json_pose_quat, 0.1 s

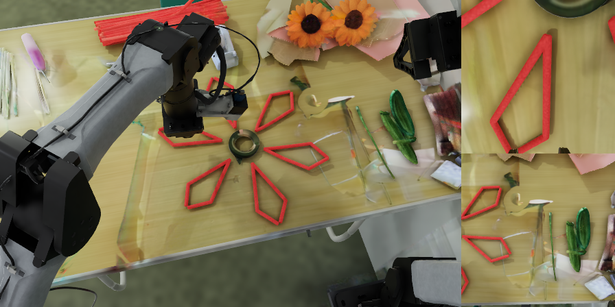R 280 -358 308, 47 -2 -88, 0 -100 1, 92. L 383 -22 65, 8 -6 -100, -99 10 -8, 27. Camera -4 1 703, 44 -13 -89, -23 -97 3
{"right": {"position": [0.280, -0.358, 0.308], "rotation": [0.008, 0.971, -0.001, 0.240], "gripper": 0.092}, "left": {"position": [0.383, -0.022, 0.065], "rotation": [0.008, -0.670, 0.740, -0.048], "gripper": 0.027}}

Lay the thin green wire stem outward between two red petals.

{"right": {"rotation": [0.008, 0.970, -0.001, 0.241]}, "left": {"position": [0.383, -0.024, 0.122], "rotation": [0.009, -0.689, 0.717, -0.108], "gripper": 0.028}}
